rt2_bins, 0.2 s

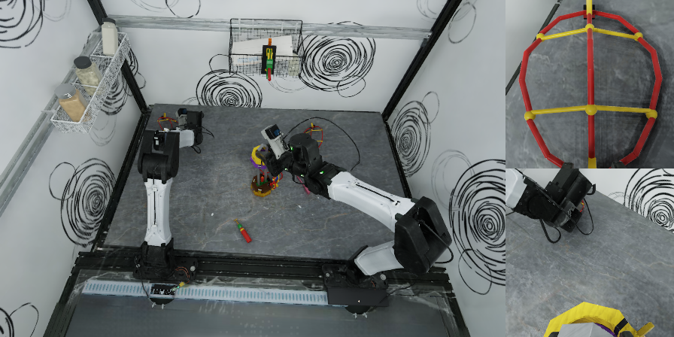R 323 4 244, 61 68 -40, 75 -67 0, 36. L 546 379 31, 49 65 -57, 46 -76 -46, 24. Camera -197 24 930, 55 1 -84, 4 -100 1

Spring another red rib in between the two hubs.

0 128 127 128 128 127 127 255 128 128 128 128 128 128 187
